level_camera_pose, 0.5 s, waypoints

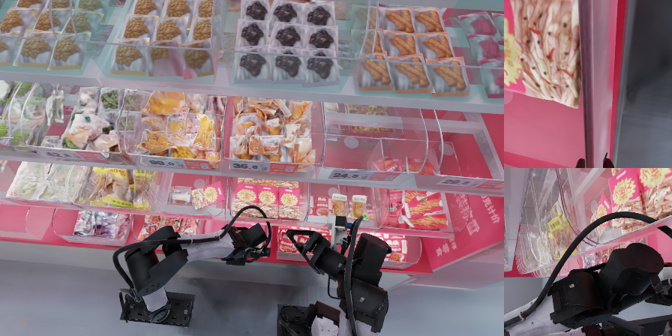R 132 673 240, -69 35 63, 43 90 -4, 91. L -30 978 311, 0 96 26, -6 26 -96, 9. Camera 1065, 2 82 57, 100 -2 0
R533668310431535563543590496091 L493745328500596526494526404009

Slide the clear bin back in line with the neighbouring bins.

R533668310431535563543590496092 L493745327500597525493525404003
